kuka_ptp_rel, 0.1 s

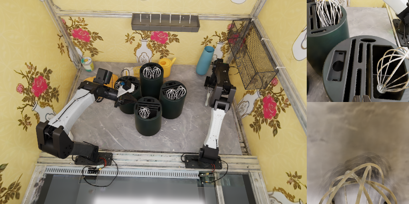R joints -12 148 135 -69 0 5, 515 -422 14, 12 -4 -99, -31 -95 0, 47. L joints -18 77 69 -51 58 54, 235 77 257, -1 -89 -46, -100 0 1, 1. Camera -199 -27 941, 53 1 -85, 3 -100 1

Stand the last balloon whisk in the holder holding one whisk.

R: PTP_REL {A1 0.04, A2 -1.44, A3 0.88, A4 -0.97, A5 0.11, A6 0.31}
R: GRIP(2.1)
L: GRIP(1.5)
